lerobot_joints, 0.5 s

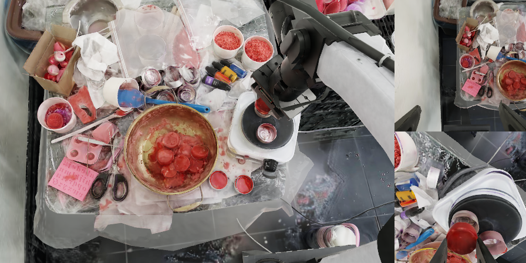R joints 7 101 76 -61 -2 63, 332 -181 95, 7 6 -100, -82 -56 -9, 31. L joints 13 78 99 -84 7 11, 277 273 317, 47 -2 -88, -1 -100 2, 92. Camera 106 6 678, 29 -8 -95, -9 -99 5
{"right_j1.pos": 6.7, "right_j2.pos": 101.0, "right_j3.pos": 75.5, "right_j4.pos": -60.8, "right_j5.pos": -2.4, "right_j6.pos": 62.8, "right_grip.pos": 34, "left_j1.pos": 12.8, "left_j2.pos": 77.8, "left_j3.pos": 98.8, "left_j4.pos": -84.4, "left_j5.pos": 7.4, "left_j6.pos": 11.4, "left_grip.pos": 100}

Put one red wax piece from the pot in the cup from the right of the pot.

{"right_j1.pos": 5.0, "right_j2.pos": 101.7, "right_j3.pos": 74.0, "right_j4.pos": -59.0, "right_j5.pos": -2.5, "right_j6.pos": 60.9, "right_grip.pos": 30, "left_j1.pos": 12.8, "left_j2.pos": 77.8, "left_j3.pos": 98.8, "left_j4.pos": -84.4, "left_j5.pos": 7.4, "left_j6.pos": 11.4, "left_grip.pos": 100}
